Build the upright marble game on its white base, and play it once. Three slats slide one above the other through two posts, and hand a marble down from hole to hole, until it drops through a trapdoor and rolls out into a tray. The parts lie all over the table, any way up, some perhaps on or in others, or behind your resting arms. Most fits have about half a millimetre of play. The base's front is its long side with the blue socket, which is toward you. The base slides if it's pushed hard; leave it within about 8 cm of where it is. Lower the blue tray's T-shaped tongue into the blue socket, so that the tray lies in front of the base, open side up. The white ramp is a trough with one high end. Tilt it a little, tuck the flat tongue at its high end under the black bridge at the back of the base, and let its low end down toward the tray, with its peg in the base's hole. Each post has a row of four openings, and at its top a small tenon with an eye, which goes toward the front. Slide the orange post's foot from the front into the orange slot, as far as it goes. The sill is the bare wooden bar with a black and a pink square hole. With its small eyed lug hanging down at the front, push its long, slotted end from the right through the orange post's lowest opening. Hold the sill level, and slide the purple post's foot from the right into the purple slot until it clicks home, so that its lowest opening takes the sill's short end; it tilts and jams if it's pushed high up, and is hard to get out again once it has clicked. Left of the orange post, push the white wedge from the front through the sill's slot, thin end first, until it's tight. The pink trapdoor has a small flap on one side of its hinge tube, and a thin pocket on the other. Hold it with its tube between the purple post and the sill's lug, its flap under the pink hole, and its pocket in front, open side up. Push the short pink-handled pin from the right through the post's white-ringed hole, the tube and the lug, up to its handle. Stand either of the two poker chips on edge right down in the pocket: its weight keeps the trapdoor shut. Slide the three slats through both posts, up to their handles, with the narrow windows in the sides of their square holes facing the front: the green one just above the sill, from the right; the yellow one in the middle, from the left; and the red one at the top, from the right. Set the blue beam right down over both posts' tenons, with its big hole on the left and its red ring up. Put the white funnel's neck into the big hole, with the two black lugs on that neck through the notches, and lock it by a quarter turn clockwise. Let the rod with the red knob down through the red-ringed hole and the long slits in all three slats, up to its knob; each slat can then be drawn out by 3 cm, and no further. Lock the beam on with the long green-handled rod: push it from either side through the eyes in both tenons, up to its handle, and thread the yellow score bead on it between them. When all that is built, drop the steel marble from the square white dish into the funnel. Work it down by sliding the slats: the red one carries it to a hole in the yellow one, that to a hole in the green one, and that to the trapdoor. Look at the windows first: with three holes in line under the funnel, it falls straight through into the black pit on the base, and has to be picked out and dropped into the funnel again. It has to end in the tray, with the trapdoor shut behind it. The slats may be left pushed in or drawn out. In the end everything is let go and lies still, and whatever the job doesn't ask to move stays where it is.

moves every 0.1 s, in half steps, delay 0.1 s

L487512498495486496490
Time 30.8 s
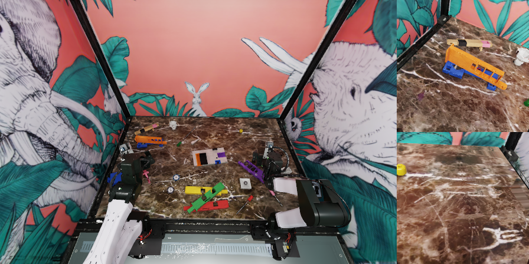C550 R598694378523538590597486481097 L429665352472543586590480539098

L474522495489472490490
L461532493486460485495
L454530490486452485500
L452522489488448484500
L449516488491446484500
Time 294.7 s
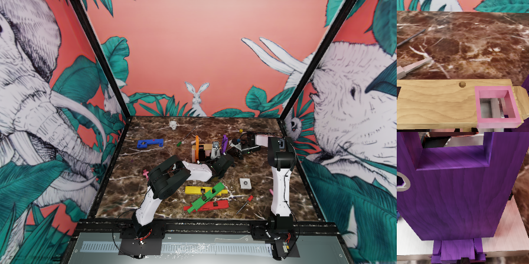C550 R546716386409541496498504600000 L524698381496541591600500505008

R500480500
R501484502
R503490501
R504496502
R504496502
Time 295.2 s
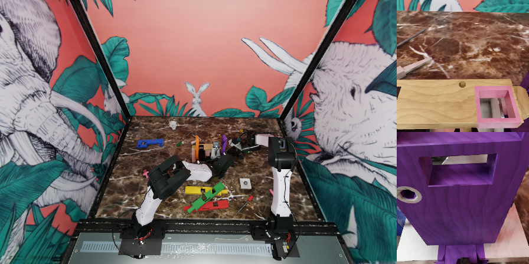C550 R545714386409542496498504600000 L524698381496541591600500505008

R504496502
R504496502
R504496502
R504496502
R504496502
R504496502
R502496503
R502496503
R502496503
R502496503
R502496503
R502496503
R502496503
R502496503
R502496503
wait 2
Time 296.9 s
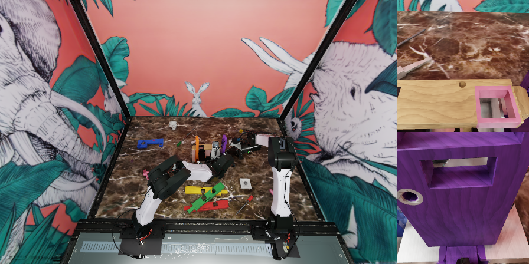C550 R545714386409541496498505600000 L524698381496541591600500505008

hold
R497498502
R491500501
R488500503
R488500503
R483500503
R479500500
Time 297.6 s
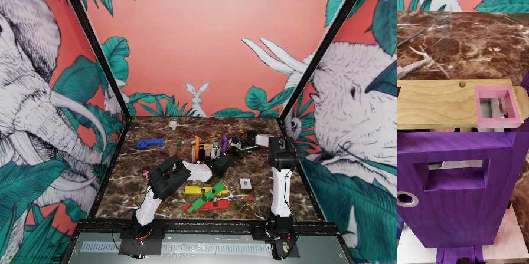C550 R545714386409541497499505600000 L524698381496541591600500505008

R478500499
R476500498
R476502498
R474502499
R478504499
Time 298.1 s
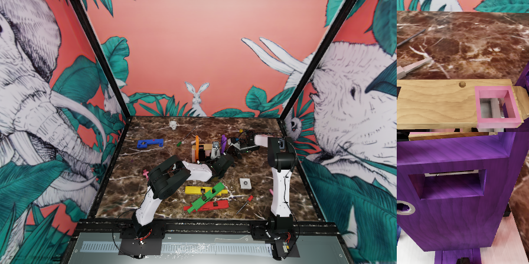C550 R543713386409541497499505600000 L524698381496541591600500505008

R483504498
R485504497
R485504497
R485504497
R485504497
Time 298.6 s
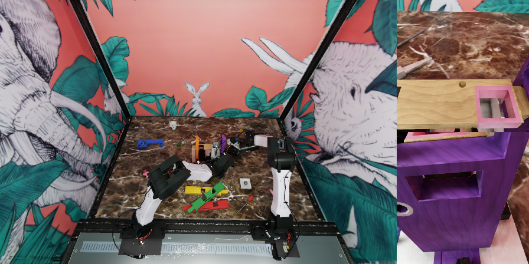C550 R542713386409540498500506600000 L524698381496541591600500505008

R485504497
R486504496
R486504496
R488504495
R492506495
R492506495
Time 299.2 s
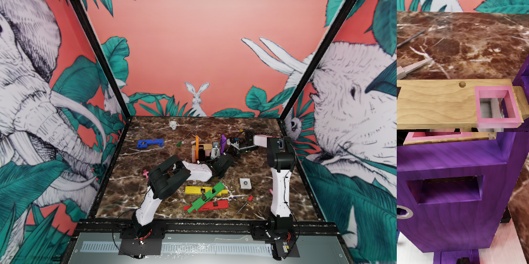C550 R542713387408540498500505600000 L524698381495540591600499505008

R492506495 L500502500500500500514
R492506495 L500502500500500500510
R492506495 L500500500500500500505
R500506496
R505508497
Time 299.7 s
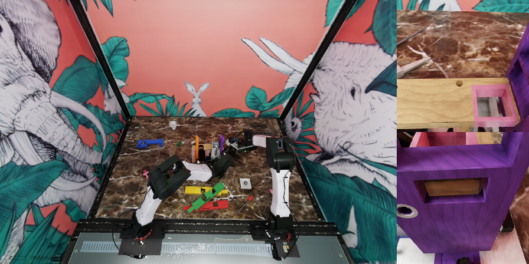C550 R540713386408540497498503600000 L524698380496541591600499504019

R506508499 L496498500
R506508499 L496498500
R506508499 L496498500
R506508499 L496498500
R506508499 L496498500
R506508499 L496498500
R506506499 L496498500
R506506499 L496498500
R506506499
R506506499
R506506499
R506506499
R506506499
R506506499
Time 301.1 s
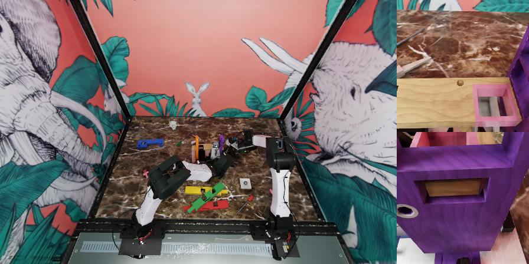C550 R540713386408540497498503600000 L524698380496541591600499505019

R506506499
R504506500
R502506499
R502506499
R504506500
R504506500
R504506500
R503506501
R503506501
R503506501
R503506501
R503506501
R503506501
R503506501 L503492485
R503506501 L503486470
R504506500 L500482465
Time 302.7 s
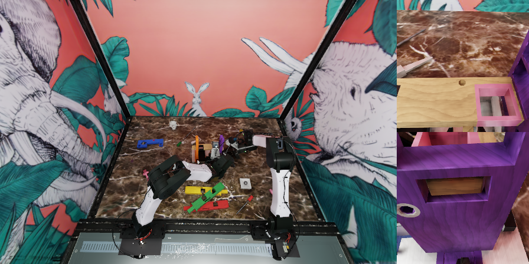C550 R540713386408540496498504600000 L523699380495541591600500505019

R504506500 L503478470
R503506501 L501476474
R503506501 L498482478
R503506501 L497486476
R505506501 L499486475
